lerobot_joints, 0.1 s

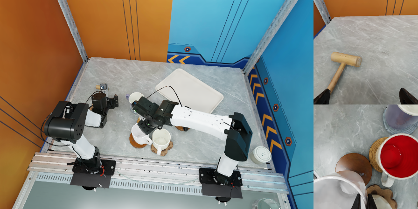R joints 67 100 84 -50 6 16, 176 73 137, 25 33 -91, 77 -64 -2, 10. L joints -2 91 20 47 -10 0, 381 321 66, 91 14 -40, 12 -99 -7, 93. Camera -192 10 867, 56 2 -83, 8 -100 3
{"right_j1.pos": 67.2, "right_j2.pos": 100.4, "right_j3.pos": 83.9, "right_j4.pos": -49.9, "right_j5.pos": 5.7, "right_j6.pos": 15.8, "right_grip.pos": 10, "left_j1.pos": -1.9, "left_j2.pos": 90.8, "left_j3.pos": 20.1, "left_j4.pos": 46.9, "left_j5.pos": -9.7, "left_j6.pos": -0.3, "left_grip.pos": 100}

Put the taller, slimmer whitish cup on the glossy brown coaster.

{"right_j1.pos": 67.6, "right_j2.pos": 102.8, "right_j3.pos": 81.6, "right_j4.pos": -43.0, "right_j5.pos": 8.1, "right_j6.pos": 16.9, "right_grip.pos": 0, "left_j1.pos": -1.9, "left_j2.pos": 90.8, "left_j3.pos": 20.1, "left_j4.pos": 46.9, "left_j5.pos": -9.7, "left_j6.pos": -0.3, "left_grip.pos": 100}
